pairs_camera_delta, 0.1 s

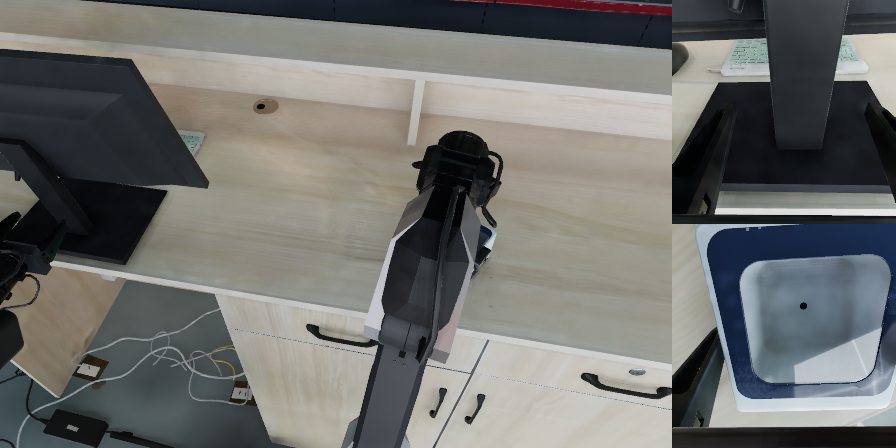R 188 39 801, 24 40 89, 73 52 -43, 95. L -473 -2 774, 19 -74 65, 98 15 -12, 78. Camera 690, -1 -64 -77

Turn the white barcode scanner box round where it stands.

R: position x=-13 y=+15 z=-14 rotation rx=-3.0 ry=+3.4 rz=+8.2 grip=-3 | L: position x=+0 y=+0 z=+0 rotation rx=+0.0 ry=+0.0 rz=+0.0 grip=+1
